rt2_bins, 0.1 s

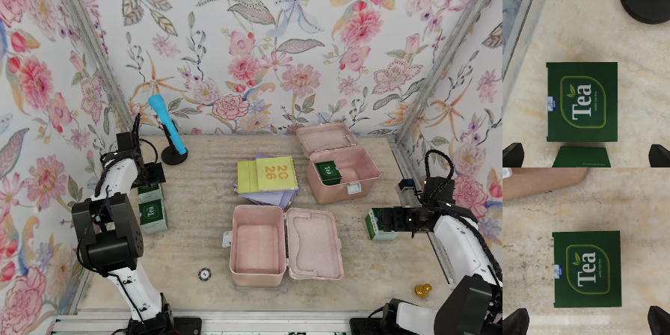R 283 -374 127, 46 1 -89, 0 -100 0, 92. L 428 426 126, 41 15 -90, 33 -94 0, 92. Camera -128 67 886, 63 0 -78, 0 -100 0

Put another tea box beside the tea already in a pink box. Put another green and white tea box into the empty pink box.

0 131 128 123 128 128 128 1 132 130 121 128 128 129 0
